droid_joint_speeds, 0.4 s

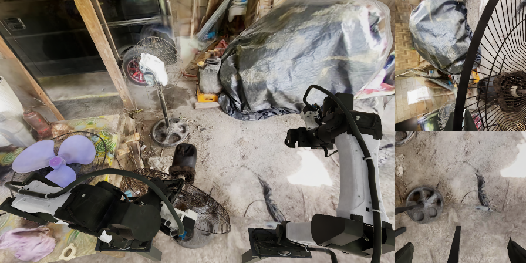R joints -14 78 99 -84 -6 -10, 279 -356 299, 46 1 -89, -2 -100 -2, 92. L joints -103 59 76 -63 -54 51, 87 67 347, 70 -58 -42, -32 27 -91, 8. Camera -122 0 812, 66 4 -75, 3 -100 -2

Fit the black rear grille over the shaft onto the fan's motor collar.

[0.00, 0.00, 0.00, 0.00, 0.00, 0.00, 0.00, 0.28, 0.03, 0.02, 0.04, 0.12, 0.02, 1.00]
